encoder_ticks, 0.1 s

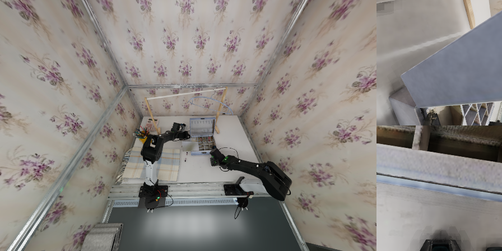R joints 41 75 27 -18 14 28, 222 -163 15, 47 8 -88, 18 -98 0, 16. L joints -20 118 73 -6 42 -27, 420 32 66, 22 -78 -58, -25 -62 74, 0. Camera -124 59 886, 64 -1 -77, -2 -100 0
2515,2899,2359,1844,2204,2363,16,1819,3386,2882,1980,2523,1738,0

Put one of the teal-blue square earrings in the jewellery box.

2519,2845,2473,1677,2215,2376,11,1816,3394,2880,1968,2510,1738,0
